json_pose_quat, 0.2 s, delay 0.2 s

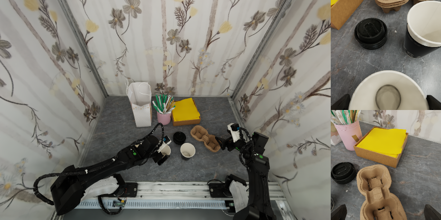R 253 -285 190, 78 45 -43, 50 -87 -1, 93. L 191 57 113, 40 -59 -70, -84 -55 -2, 93. Camera -128 56 883, 63 -1 -78, 0 -100 1
{"right": {"position": [0.253, -0.285, 0.190], "rotation": [0.142, -0.818, -0.215, -0.515], "gripper": 0.093}, "left": {"position": [0.191, 0.057, 0.113], "rotation": [0.176, 0.811, -0.441, 0.343], "gripper": 0.093}}

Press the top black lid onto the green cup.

{"left": {"position": [0.191, 0.059, 0.134], "rotation": [0.172, 0.813, -0.446, 0.333]}}
